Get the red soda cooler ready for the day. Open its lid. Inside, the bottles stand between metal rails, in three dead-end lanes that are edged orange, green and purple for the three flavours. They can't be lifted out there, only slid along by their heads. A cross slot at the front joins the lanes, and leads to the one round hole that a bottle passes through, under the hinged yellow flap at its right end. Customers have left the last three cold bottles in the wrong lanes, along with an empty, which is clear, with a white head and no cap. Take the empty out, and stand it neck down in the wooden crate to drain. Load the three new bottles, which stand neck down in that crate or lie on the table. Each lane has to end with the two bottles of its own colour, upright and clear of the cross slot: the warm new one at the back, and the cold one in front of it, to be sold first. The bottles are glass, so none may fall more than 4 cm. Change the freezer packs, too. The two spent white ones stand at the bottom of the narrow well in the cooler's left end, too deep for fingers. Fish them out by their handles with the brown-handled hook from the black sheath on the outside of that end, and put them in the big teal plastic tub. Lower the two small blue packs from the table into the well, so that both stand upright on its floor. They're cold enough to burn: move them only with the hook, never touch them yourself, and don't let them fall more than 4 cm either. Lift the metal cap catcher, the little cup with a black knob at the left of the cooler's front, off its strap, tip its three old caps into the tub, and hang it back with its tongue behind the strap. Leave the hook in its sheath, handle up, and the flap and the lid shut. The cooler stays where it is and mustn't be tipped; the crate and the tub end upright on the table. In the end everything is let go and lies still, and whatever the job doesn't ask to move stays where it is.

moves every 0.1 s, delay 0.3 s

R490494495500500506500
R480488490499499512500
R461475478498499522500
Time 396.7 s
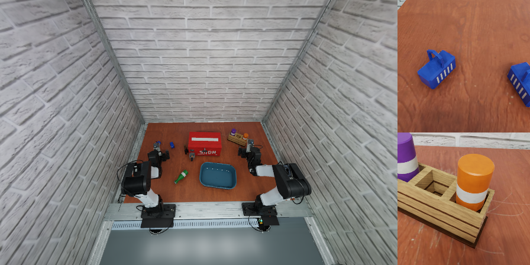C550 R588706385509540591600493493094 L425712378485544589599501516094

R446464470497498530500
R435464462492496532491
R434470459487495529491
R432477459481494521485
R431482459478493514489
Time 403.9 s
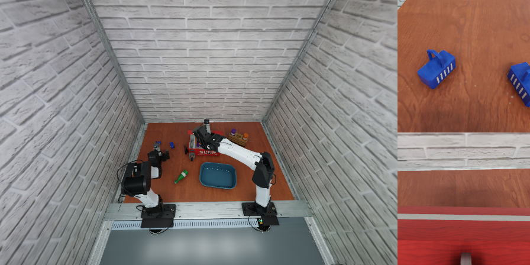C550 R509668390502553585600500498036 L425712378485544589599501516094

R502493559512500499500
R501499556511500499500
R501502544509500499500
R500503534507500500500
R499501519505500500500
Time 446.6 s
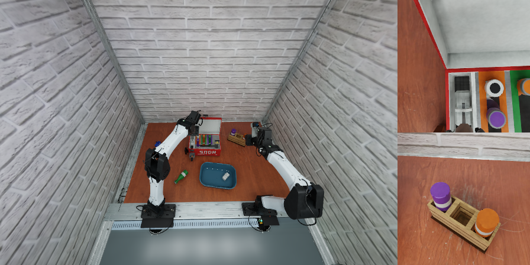C550 R583674386494558581600500507047 L487676396501584555600502495015

L495476490503498499490
L496477492504498498490
L496476493504498498490
L497475494505498498490
L497476495505498498490
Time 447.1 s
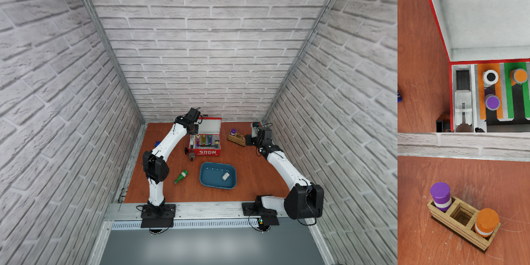C550 R583674386494558581600500507047 L486670393501584554600502495015

L498480497504498498490
L498489499503499499490
hold
L500506501
L500507501
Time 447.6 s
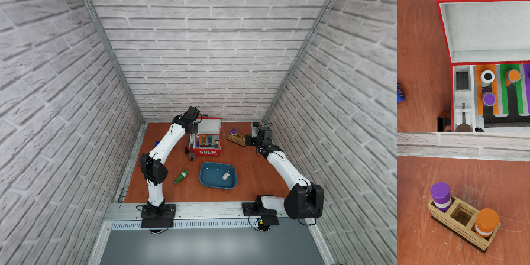C550 R583674386494558581600500507047 L485663391502582558600500497015

L500507501
L500507501
L501507501
L501505501
L501502502
L501502502
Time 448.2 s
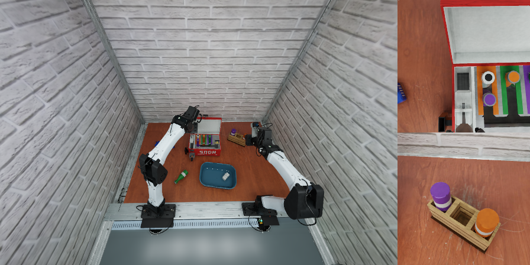C550 R583674386494558581600500507047 L485663391501581558600501497015

L501501502
L501501502
L500502501
L500502501
L501495492499502501490
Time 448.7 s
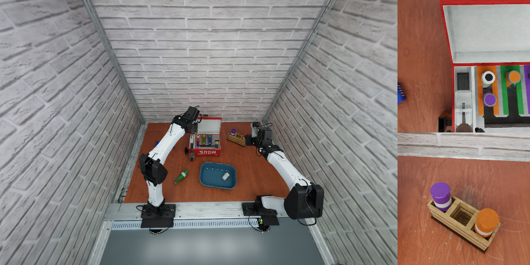C550 R583674386494558581600500507047 L485663391501581558600501497015

L502487483499504501490
L505477468499508501490
L508465455500511500490
L515459443501516499490
L519460436501520498490
L530476430500526499490
L537494427498530501490
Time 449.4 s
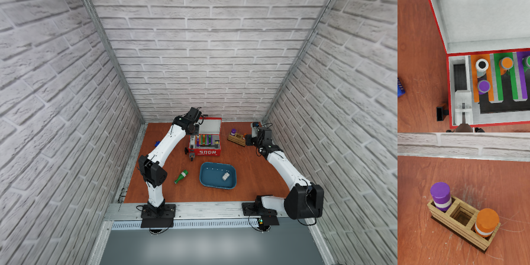C550 R583674386494558581600500507047 L488660384504582557600502490015

L546512426497533502490
L551517429498535501490
L553522436499534499490
L554522441500532497490
L552526453501526495490
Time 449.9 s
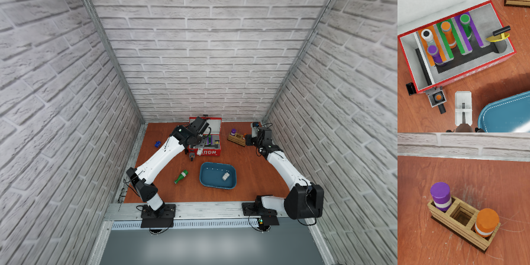C550 R583674386494558581600500507047 L503655358523582552590502457015

L550530461502521494490
L541532474502514494490
L535532483503509494490
L525533493503504494490
L518537499502502494490
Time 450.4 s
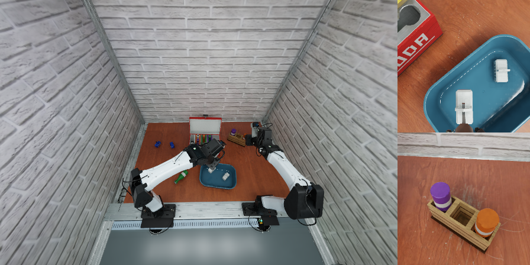C550 R583674386494558581600500507047 L522671336537585538569502428015

L511534503502500495490
L509527504502500496490
L509516504502500495490
L508512503501500496490
L506508502501500497490
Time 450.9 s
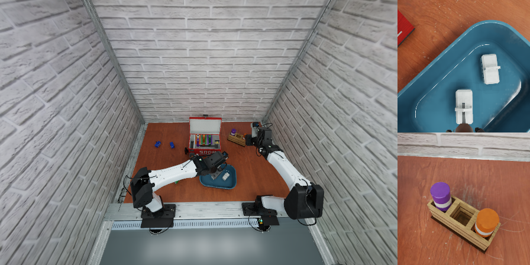C550 R583674386494558581600500507047 L527688332540584536564502424015

L505504501
L504502501
L503502500
L501503500
L501503499
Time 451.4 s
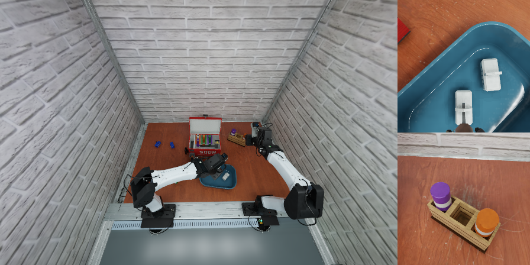C550 R583674386494558581600500507047 L529691333543582538565501424015

L500504499
L500503499
L500502499
hold
hold
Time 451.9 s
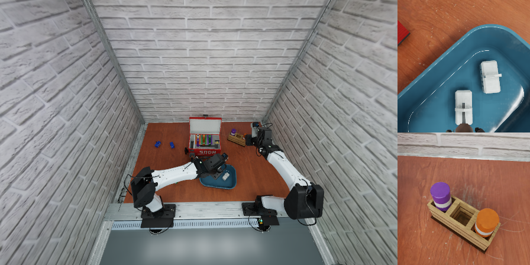C550 R583674386494558581600500507047 L529691333544582538565501424015

L497502497498500502490
L495503495497500503490
L493504493496501504490
L491505492495501505490
L493503493496501504490
L495501494497501503490
L497500496498501502490
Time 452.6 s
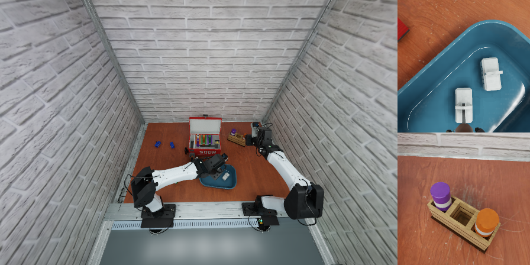C550 R583674386494558581600500507047 L529692333542583537564501424015

L498499497
L499498497
L499498497
L499498498
L501497499
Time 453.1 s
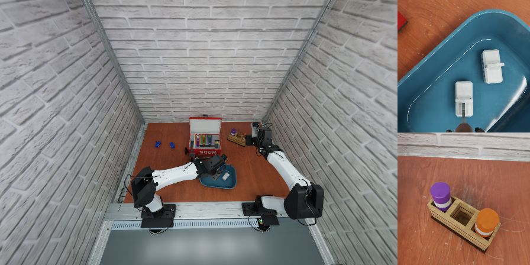C550 R583674386494558581600500507047 L527693332540584536564502423015

L502496500
L502496501
L502497501
hold
hold
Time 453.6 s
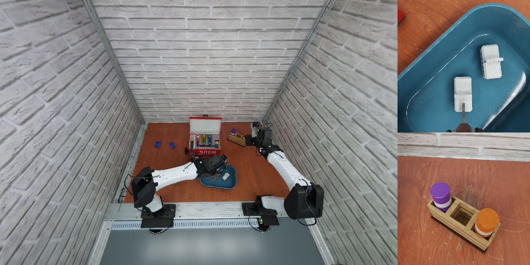C550 R583674386494558581600500507047 L527693331539585534564501423015

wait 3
L500490500
L499479500
L499463500
L498454499
L492455500500499500490
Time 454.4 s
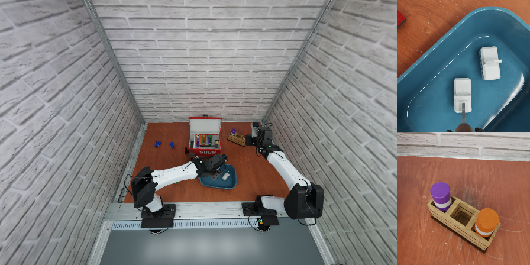C550 R583674386494558581600500507047 L527692331540585534564501423015

L487462501499498501490
L473473509500493501490
L464476516501489499490
L446477531502481499490
L434475542503475498490
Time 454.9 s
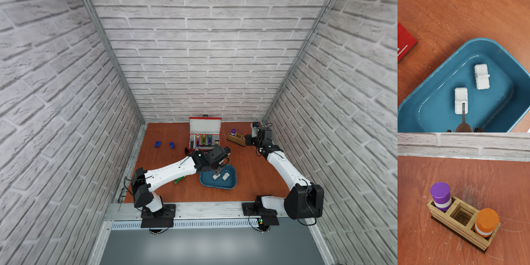C550 R583674386494558581600500507047 L529674332543583536564500423015

L426481548502469499490
L423488549501466500490
L425495547500465501490
L426498546500465501490
L427498546501464501490
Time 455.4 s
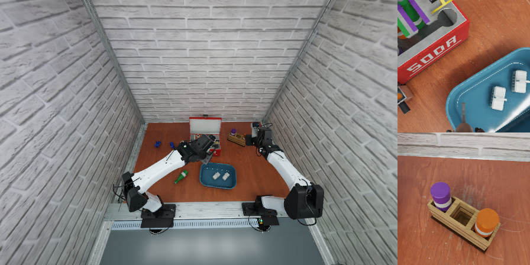C550 R583674386494558581600500507047 L506666349531582548585499447015

L427498547502464501490
L429502549502464500490
L429508552501464501490
L431515553501465501490
L433516555502467501490
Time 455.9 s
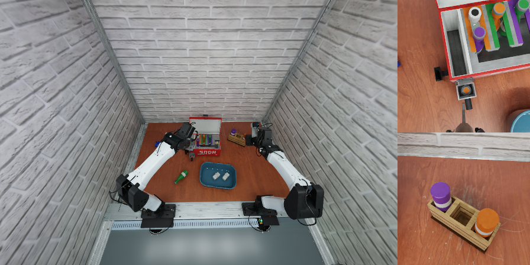C550 R583674386494558581600500507047 L480666366508582556599500485015

L441518549504471500490
L448519544505474500490
L463520532505481500490
L473521525504485500490
L484519516504490501490
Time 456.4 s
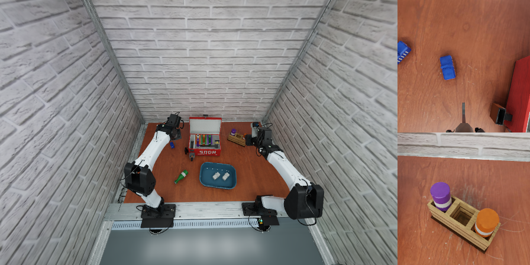C550 R583674386494558581600500507047 L454674385484584552596502527015

L489521509503493501490
L491518504502495502490
L492513502501496502490
L492507502502496502490
L492506501501497502490
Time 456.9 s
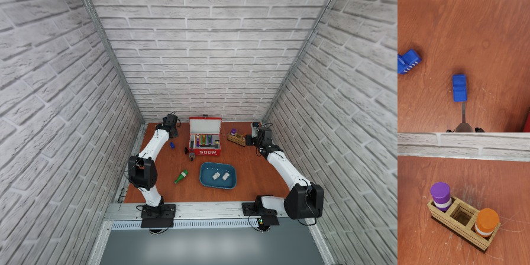C550 R583674386494558581600500507047 L447682392478583552592500539015

L492507499500497502490
L492507498500497502490
L492506498500497502490
L494503499
L497499501
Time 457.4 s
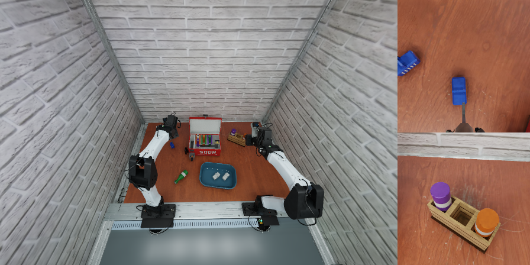C550 R583674386494558581600500507047 L447683393477582553592500540015

L499498501
hold
hold
hold
L502508501
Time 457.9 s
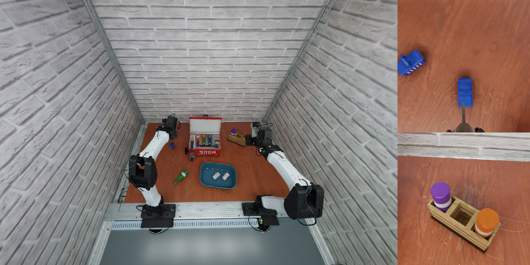C550 R583674386494558581600500507047 L445684393475582552591501542015

L503517503499499499490
L502523504
L501525506
L501525507
L500523508
L500515507
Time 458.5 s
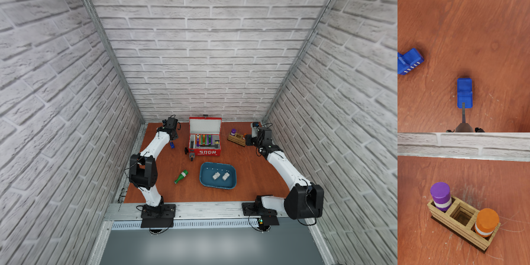C550 R583674386494558581600500507047 L445688393475582552590501543015

L501509505
L502505503
L502504502
L502505500
L502505499
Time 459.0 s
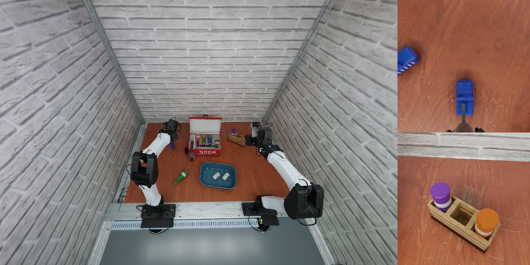C550 R583674386494558581600500507047 L444694394474582552590501544015

L501504499
L501502499
hold
hold
L500498502501500500490
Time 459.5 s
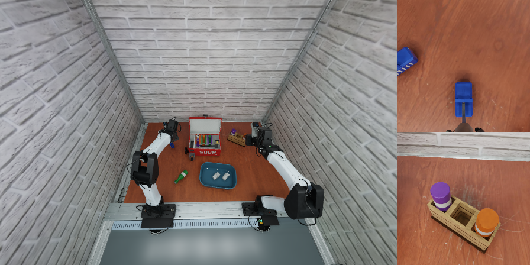C550 R583674386494558581600500507047 L444695395474582551590501544015

L499496504503499501490
L497495506504498502490
L496493508505498502490
L496494506504498503490
L497495504503498502490
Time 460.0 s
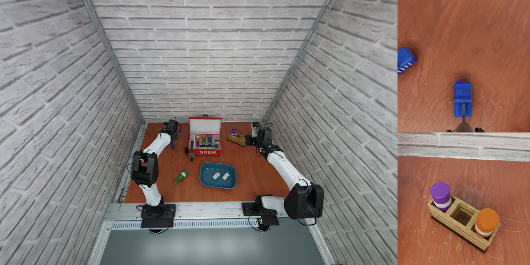C550 R583674386494558581600500507047 L445695395475582552590500544015

L495492505501499502490
L495488506499500501490
L495482507498500500490
L495476508497501500490
L497474505
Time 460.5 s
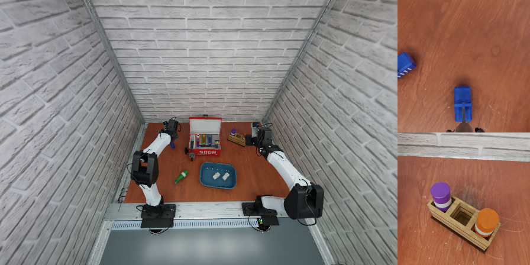C550 R583674386494558581600500507047 L444694396474580553590500544015

L498476501
L499483498
L499489498
L498492499
L499493500
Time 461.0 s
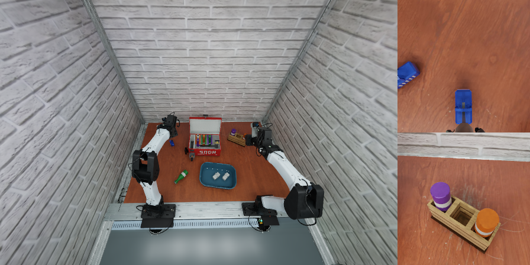C550 R583674386494558581600500507047 L443688399474582552590500544015

L499491502
L499491502
L499491503
L499494502
L499497500
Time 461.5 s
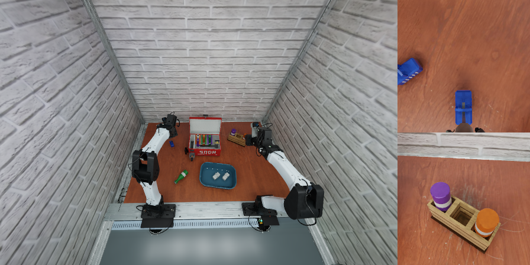C550 R583674386494558581600500507047 L443687398474583550590501544015

hold
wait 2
L509491499501502500490
L517483497501505500490
L534465494501511499490
L548451491501516499490
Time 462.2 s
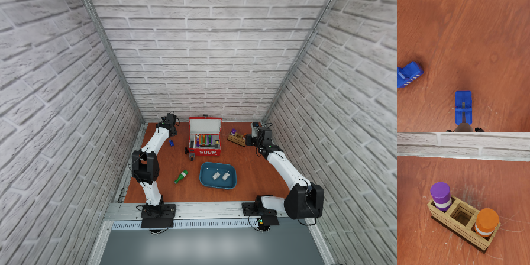C550 R583674386494558581600500507047 L443686399474582551590501543015

L560442487501521499490
L564443482499523500490
L562458479497523502490
L560473479494523503490
L553495481492519504490
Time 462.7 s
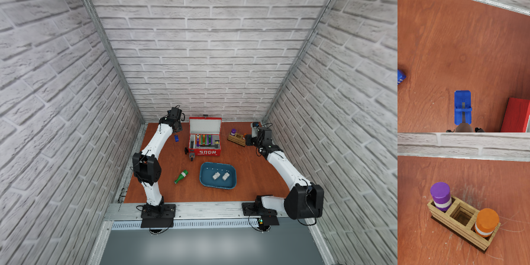C550 R583674386494558581600500507047 L457668399484580558596498529015

L549506484492517503490
L536516487493512503490
L526519490496508502490
L515520495498504501490
L509524498
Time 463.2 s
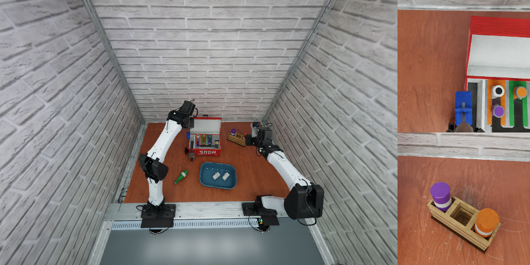C550 R583674386494558581600500507047 L480656394499580560600499503015

L505512500
L505499500504501498490
L505487501505501497490
L505486499505501497490
L504487498504501497490
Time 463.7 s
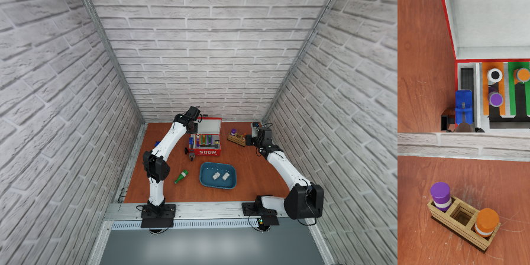C550 R583674386494558581600500507047 L484667393498585553600503498015

L504487498504501497490
L503489498504501497490
L503492497503501498490
L502497498
L501502500
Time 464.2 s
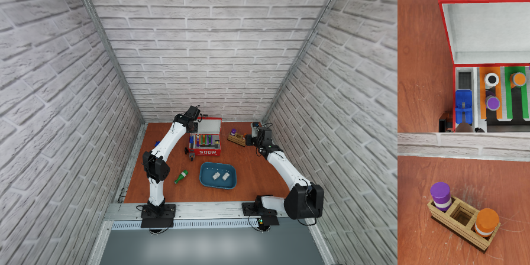C550 R583674386494558581600500507047 L485665393500583556600502498015

L500505501
L500505500
L499504500
L499504501
L499503501
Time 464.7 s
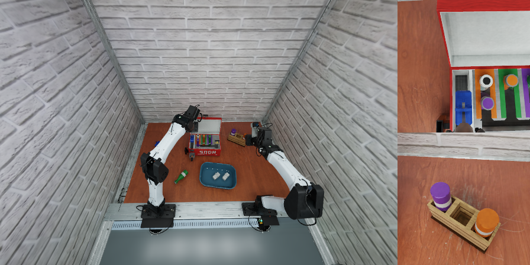C550 R583674386494558581600500507047 L486663393502581558600500497015

L500503501
L499502501
L500502501
L500502501
L500507501
L499512501499499500490
L499516501
L500514501
L500509502
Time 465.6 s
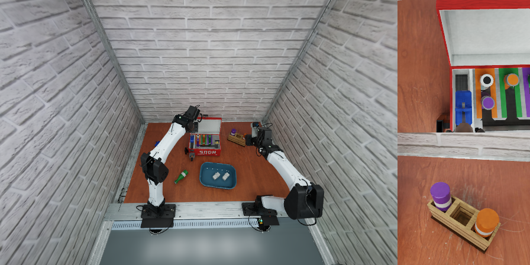C550 R583674386494558581600500507047 L486664392501582557600500497015

L500506502503499498490
L500498502504499498490
L500491501504499498490
L500484501505499497490
L499484500504499498490
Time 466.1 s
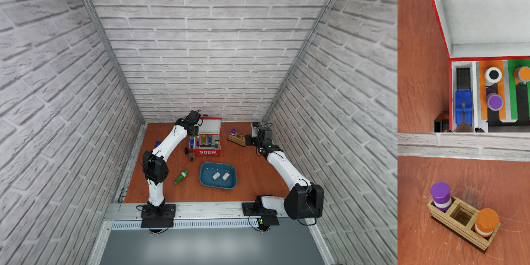C550 R583674386494558581600500507047 L486674392500584554600503497015

L498485499504499498490
L498486499504499498490
L498487499503499498490
L498492500
hold
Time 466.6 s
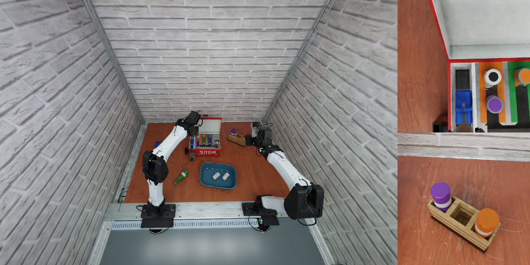C550 R583674386494558581600500507047 L486674393500583555600502497015

L500503501
L500503501
L500503501
L500503501
L500503500
L500503501
L500503501
L500502500
L500502500
L499510502
L499518504
L499529511
L499536518
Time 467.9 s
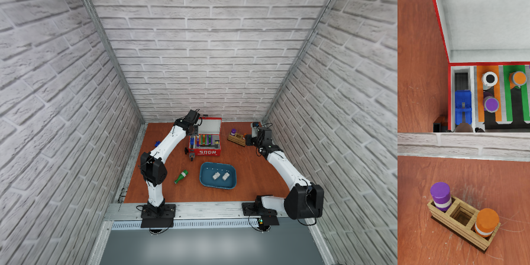C550 R583674386494558581600500507047 L486670392502582558600500497015

L501537525
L502539528
L504537521
L504533514
L505526507
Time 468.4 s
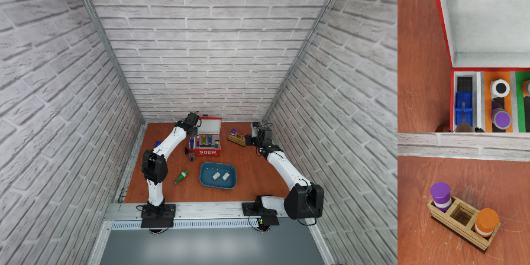C550 R583674386494558581600500507047 L484680397500582557600500500015

L504522504
L504516502
L503512502
L503508501
L503508501
